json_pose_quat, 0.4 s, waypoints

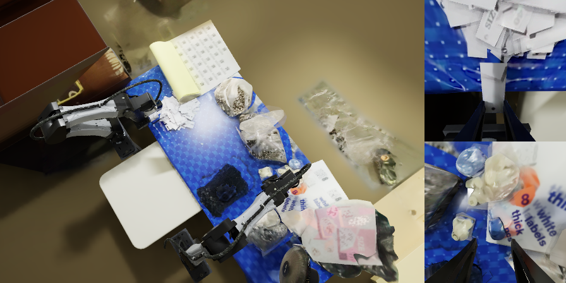R 460 -279 63, 33 -1 -94, -7 -100 -1, 56. L 144 295 43, 11 0 -99, 0 -100 0, 29. Camera 185 -204 1256, 13 20 -97, 83 -56 0
{"right": {"position": [0.460, -0.279, 0.063], "rotation": [0.001, -0.986, 0.035, -0.166], "gripper": 0.056}, "left": {"position": [0.144, 0.295, 0.043], "rotation": [0.002, 0.998, 0.000, 0.056], "gripper": 0.029}}

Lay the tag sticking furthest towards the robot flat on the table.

{"right": {"rotation": [0.002, -0.986, 0.034, -0.166]}, "left": {"position": [0.141, 0.296, 0.050], "rotation": [0.001, 0.998, 0.001, 0.056], "gripper": 0.023}}
